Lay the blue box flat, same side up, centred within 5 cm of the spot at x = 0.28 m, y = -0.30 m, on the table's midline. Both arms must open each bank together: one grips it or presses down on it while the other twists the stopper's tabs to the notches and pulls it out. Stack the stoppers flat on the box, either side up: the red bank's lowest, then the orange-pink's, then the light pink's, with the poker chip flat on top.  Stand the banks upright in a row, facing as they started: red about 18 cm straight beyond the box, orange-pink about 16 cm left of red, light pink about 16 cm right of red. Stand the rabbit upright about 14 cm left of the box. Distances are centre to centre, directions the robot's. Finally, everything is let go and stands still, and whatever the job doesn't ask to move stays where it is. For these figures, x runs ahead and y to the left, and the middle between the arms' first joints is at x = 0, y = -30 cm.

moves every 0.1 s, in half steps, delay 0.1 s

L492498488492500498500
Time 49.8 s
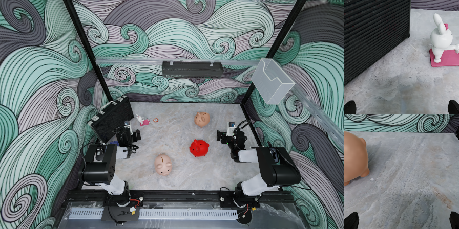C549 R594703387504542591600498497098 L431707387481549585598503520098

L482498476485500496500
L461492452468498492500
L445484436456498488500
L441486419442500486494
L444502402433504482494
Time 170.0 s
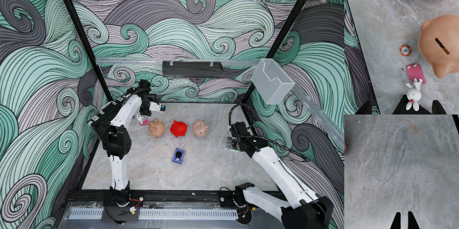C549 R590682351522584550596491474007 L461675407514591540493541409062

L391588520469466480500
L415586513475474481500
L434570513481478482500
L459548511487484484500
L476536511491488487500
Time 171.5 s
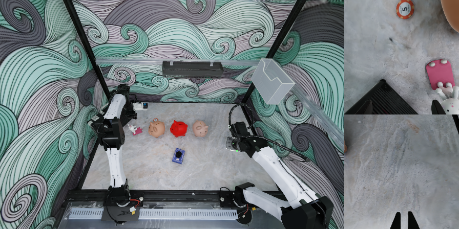C549 R590682351522584550596491474007 L439692413517594529518526405062

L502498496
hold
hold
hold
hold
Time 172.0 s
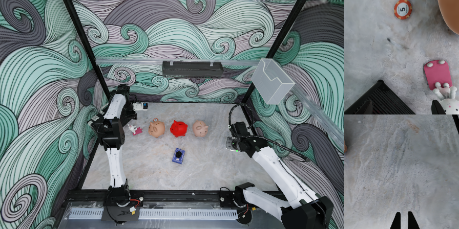C549 R590682351522584550596491474007 L439692412518594528518524405062

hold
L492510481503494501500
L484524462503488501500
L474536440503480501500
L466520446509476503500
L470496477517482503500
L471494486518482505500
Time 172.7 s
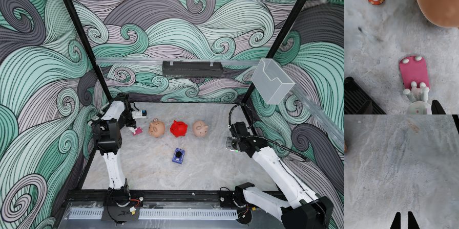C549 R590682351522584550596491474007 L436701399517596524528519406062

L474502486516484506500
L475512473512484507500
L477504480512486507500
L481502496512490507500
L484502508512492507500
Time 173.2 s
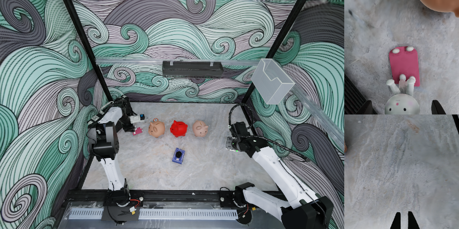C549 R590682351522584550596491474007 L434705394515595527535521408062

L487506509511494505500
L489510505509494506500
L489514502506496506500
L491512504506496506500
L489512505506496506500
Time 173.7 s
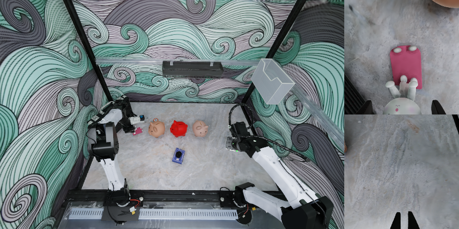C549 R590682351522584550596491474007 L434707395514595529536522409062

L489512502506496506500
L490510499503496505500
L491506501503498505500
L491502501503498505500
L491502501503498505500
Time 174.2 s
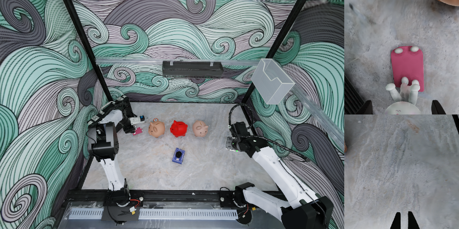C549 R590682351522584550596491474007 L434709395514594530537523410062

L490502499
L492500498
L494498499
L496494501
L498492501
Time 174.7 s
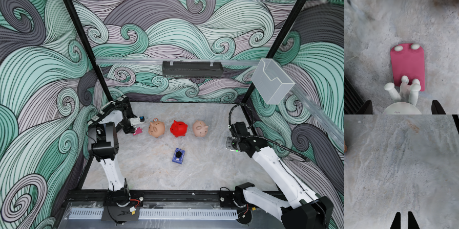C549 R590682351522584550596491474007 L433710395511595531537525410062

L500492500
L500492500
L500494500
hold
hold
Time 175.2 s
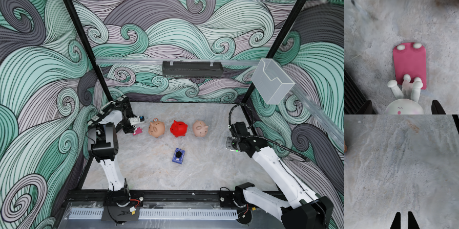C549 R590682351522584550596491474007 L432709395511594532537526411062

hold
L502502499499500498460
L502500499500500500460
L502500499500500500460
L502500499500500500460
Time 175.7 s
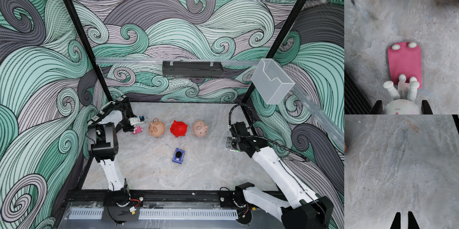C549 R590682351522584550596491474007 L432709395511594531537525411040

L501500502500500500460
L501500502500500500460
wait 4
L501488502
L501476502
L504446495
L507416488
L528424441
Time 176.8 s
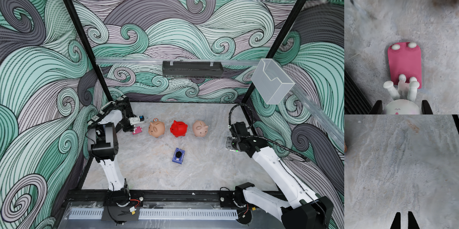C549 R590682351522584550596491474007 L432705394511595530538524411040

L546446392
L567480352
L580502346
L584512360
L585512368
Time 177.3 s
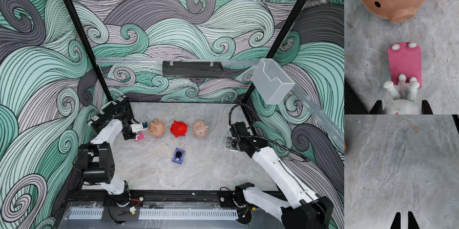C549 R590682351522584550596491474007 L445698368511594531536525410040

L595512383
L605510394500492500490
L605516430497490499490
L600520462496486501490
L564534491497482502490
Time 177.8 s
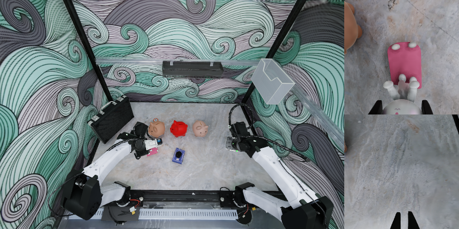C549 R590682351522584550596491474007 L469699347514594531530526408040

L533546507499482503490
L508540516504484499490
L503536515504488499490
L504528514504494499490
L506524516
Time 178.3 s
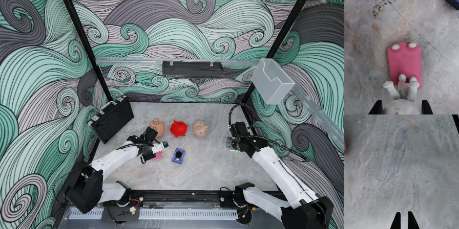C549 R590682351522584550596491474007 L472706346511595531537524410040

L503520512
L504514509
L503510508
L503508508
L502510506
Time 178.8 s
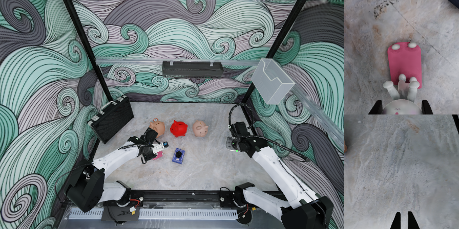C549 R590682351522584550596491474007 L473707347512594531537525411040

L502510506
L501508504
L499506503
L501502502
hold
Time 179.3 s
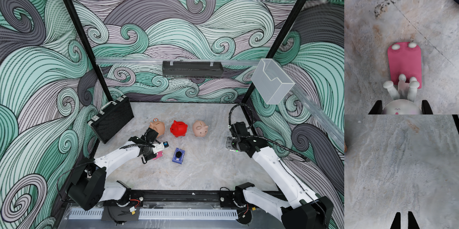C549 R590682351522584550596491474007 L473708348511594532538526411040

hold
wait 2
L500500500500500500522
L500500500500500500522
L500500500500500500520
hold
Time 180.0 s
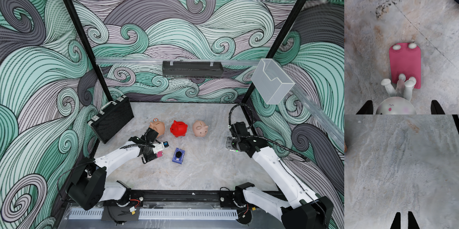C549 R590682351522584550596491474007 L473708348511594532538526411061

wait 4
L497490495
L496478491
L492452481
L491422475
L491392472
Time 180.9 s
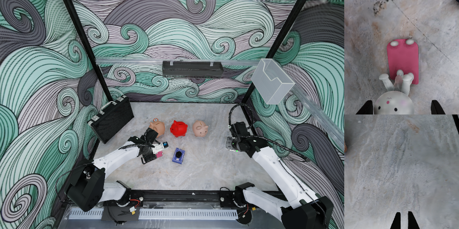C549 R590682351522584550596491474007 L472702346511594533538527411061

L488380465
L484380498493484500500
L482384531487470499500
L485402578483454497500
L482422603481444493500
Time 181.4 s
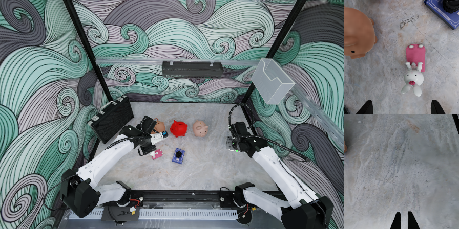C549 R590682351522584550596491474007 L472678356510593535551526418061

L486452615480440492500
L489470620481436489500
L490486622481434486495
L491494624483434485495
L493500615484436484500
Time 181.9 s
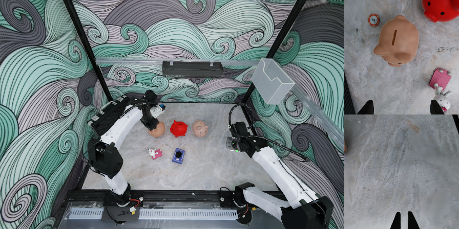C549 R590682351522584550596491474007 L471673383503595530579516440057

L495504607486438486500
L495526597484442487500
L493544594484444487500
L490586582482448488500
L488616573482450491500
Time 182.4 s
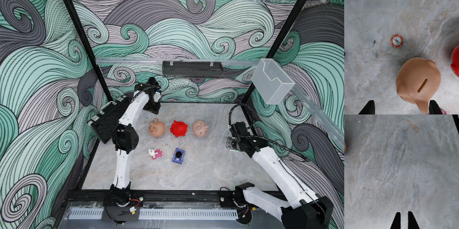C549 R590682351522584550596491474007 L471681409501596526596506474057

L490632557483456492500
L494630559490462492500
L496608555497470492500
L497590553502474492500
L496566541503480493500
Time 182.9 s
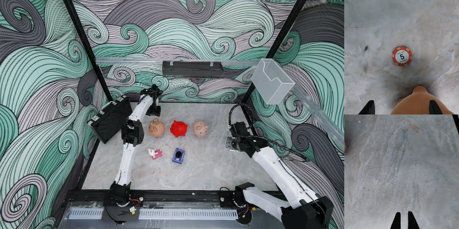C549 R590682351522584550596491474007 L471703418499598519600503493057

L497548531501486494500
L497526521502492496500
L496512515501494497500
L495504511
L493502507
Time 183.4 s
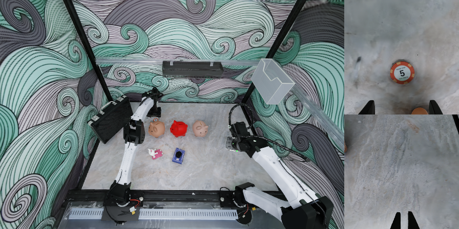C549 R590682351522584550596491474007 L471708422499598521600501498057

L492508498
L491510497
L492510496
L495506496
hold
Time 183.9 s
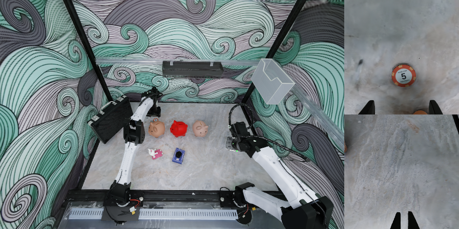C549 R590682351522584550596491474007 L470710422499598519600501499057

hold
hold
hold
hold
L504520509
L507538514
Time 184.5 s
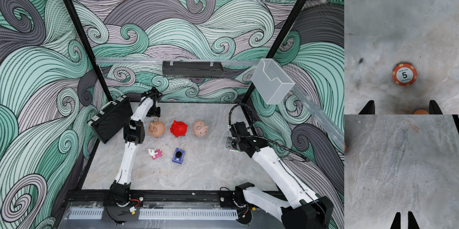C549 R590682351522584550596491474007 L470710422500598519600501499057

L508548519
L507542517
L507530517
L507518517508500497500
L507514517508500497500
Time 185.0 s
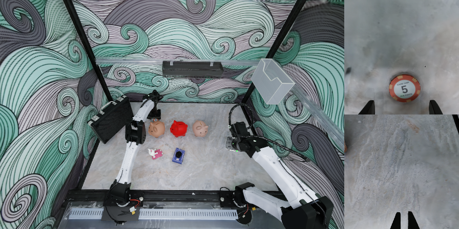C549 R590682351522584550596491474007 L470719423499599517600501499057

L506518513
L506506516508500497500
L503510515506500498500
L502516511
L502514511
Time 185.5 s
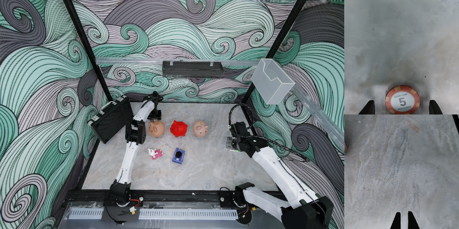C549 R590682351522584550596491474007 L471721424500598518600500499057

L501514509
L502514506
L502508506
L502504506
L502504506
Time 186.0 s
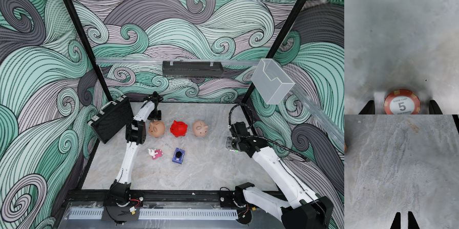C549 R590682351522584550596491474007 L471722425500598518600500499057

L501506504
L499506503
L500504500
L499504498
L499504498
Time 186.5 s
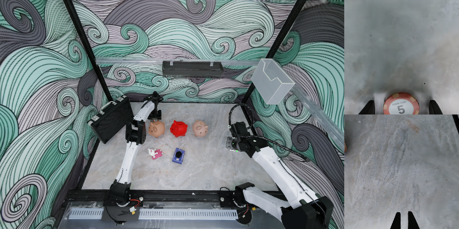C549 R590682351522584550596491474007 L471722426501598520600499499057

L499504498
L501504497
L501504497498500501460
L501504497498500501460
L498504497499500503461
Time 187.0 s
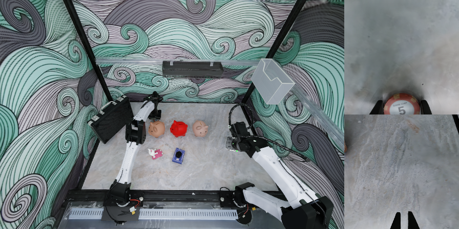C549 R590682351522584550596491474007 L472722426502598520600498499038

L497504495498500504462
L497504495498500504462
L497504495
L497504495
L497504495
L497504495
L497504495
L497504495
L495504496
L497504495
L498504497
L498492497
L497482495
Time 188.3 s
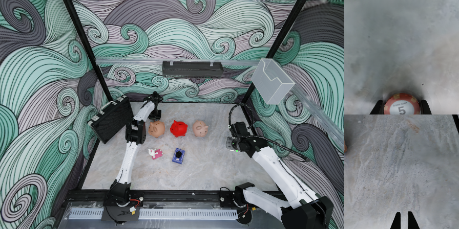C549 R590682351522584550596491474007 L471722426501598520600500499038

L497452495502500499490
L501424494505502497490
L505374497516502494490
L506328498525502491490
L519300478525502491490
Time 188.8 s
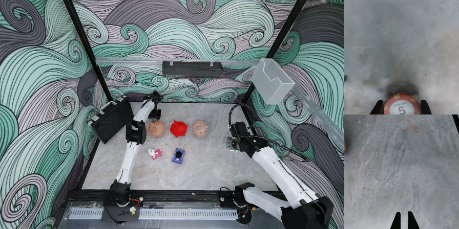C549 R590682351522584550596491474007 L470717424499598518600501500038

L529282461527502489490
L549316426513502494490
L570360396498502497490
L574412383489500498490
L565448385486498500490
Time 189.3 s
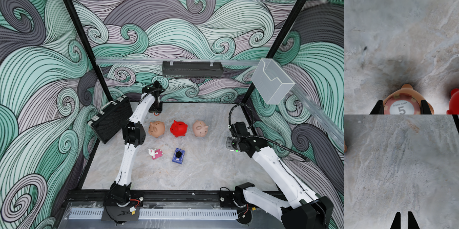C549 R590682351522584550596491474007 L480690412500597523600501498038

L549458393493496497490
L544448408506494494490
L552442405513494491490
L570438403521494488490
L585446390522496486490
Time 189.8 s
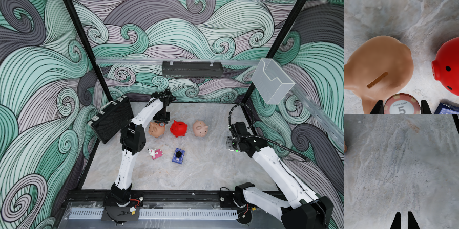C549 R590682351522584550596491474007 L488691387495599512600506497038

L591456381519496485490
L588472383519492485490
L580484386516490484490
L573504396514488486490
L568518407514488486490
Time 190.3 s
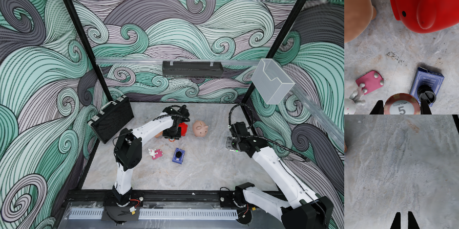C549 R590682351522584550596491474007 L506694357495599515600506494038

L557522431513488484490
L550520449513488484490
L537504483512490482490
L523494506512490482490
L517482515511492483490
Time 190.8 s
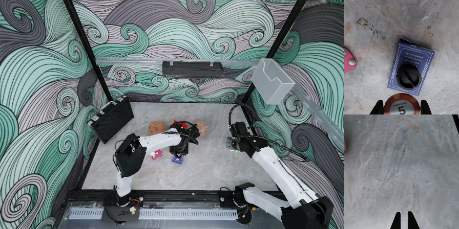C549 R590682351522584550596491474007 L512703347495598517600506497038

L512476514510496486490
L509472511508498487490
L507472507507498488490
L504472507505498489490
L504470507505498489490
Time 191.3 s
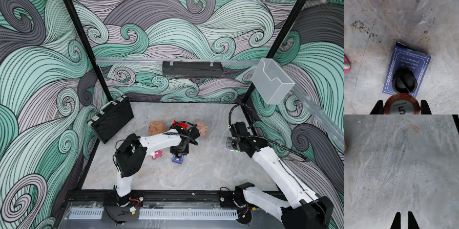C549 R590682351522584550596491474007 L513703348497598518600504498038

L504472507506498491490
L503480505504498492490
L504490502
hold
hold
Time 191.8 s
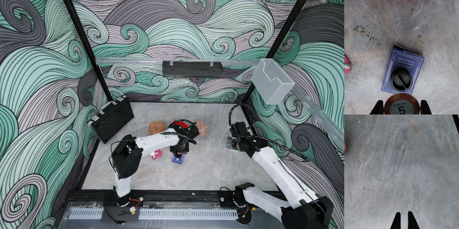C549 R590682351522584550596491474007 L514699348501598521600499499038

L500504500
hold
L499504498
L499504498
L499504498
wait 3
L502518503
L503532508
L504538509
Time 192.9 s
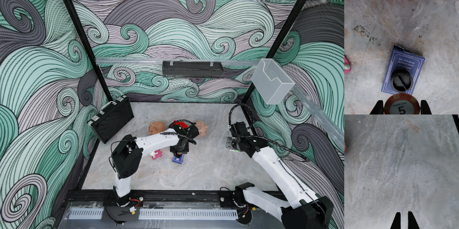C549 R590682351522584550596491474007 L513701349501598521600499500038

L506540508
L508538509
L507536507
L507534507
L505530504
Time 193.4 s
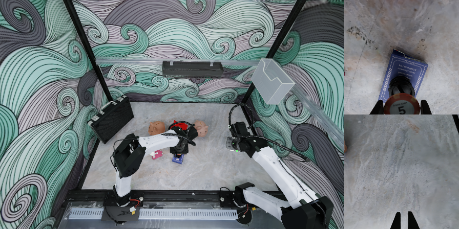C549 R590682351522584550596491474007 L514706350501598522600498501038

L504530502
L503530501
L503528501
L503524501
L503518501
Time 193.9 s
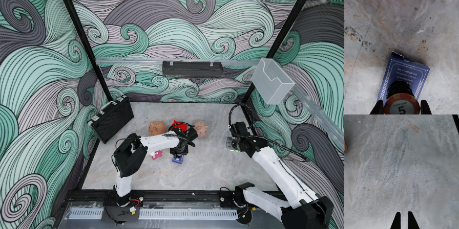C549 R590682351522584550596491474007 L514708350502598522600498501038

L503516501
L500516500498504504490
L499514498
L500508500
hold
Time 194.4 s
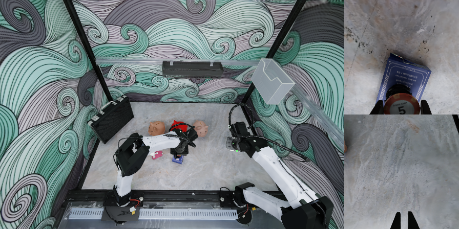C549 R590682351522584550596491474007 L514710351501598521600499499038

hold
hold
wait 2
L500498500500500500518
L500498500500500500518
L500498500500500500517
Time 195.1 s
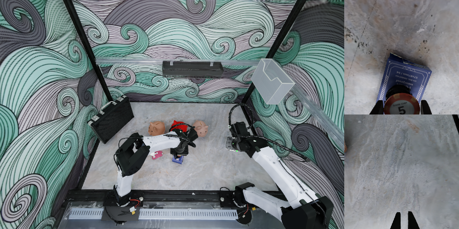C549 R590682351522584550596491474007 L514711351501598521600500499054

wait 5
L501488497
L499476496
L499448488
L501420483
L491388472
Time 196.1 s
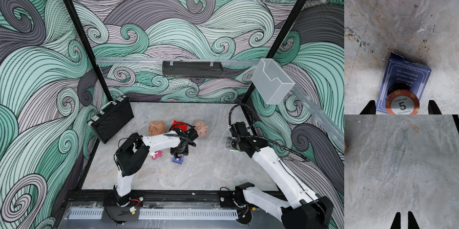C549 R590682351522584550596491474007 L514708351500598520600501499055

L478364464
L467366457
L461382456
L462420461
L469446468
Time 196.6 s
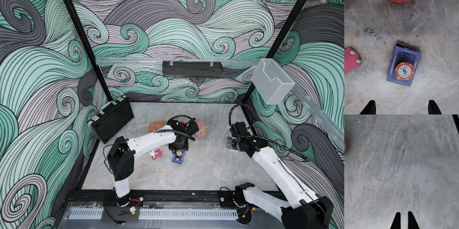C549 R590682351522584550596491474007 L511686347502597522600498499055

L481468475
L491474482
L496476486
L501476490
L502476492504498495500
